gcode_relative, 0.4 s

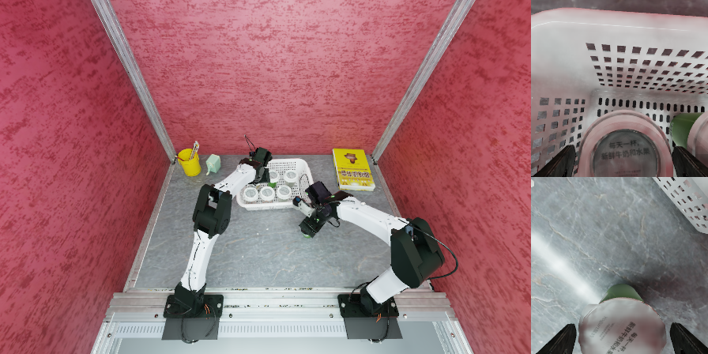R 281 -127 79, 17 18 -97, 75 -66 1, 78. L 523 104 76, 50 7 -86, 15 -99 1, 82. Camera -121 63 891, 63 -1 -78, 0 -100 1

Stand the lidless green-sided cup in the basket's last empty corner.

T1 G91 G1 X-0.3 Y0.1 Z-0.2 A0.4 B0.1 C0.1 S67.2
T2 G91 G1 X0.0 Y0.0 Z0.0 A0.0 B0.0 C0.0 S81.2
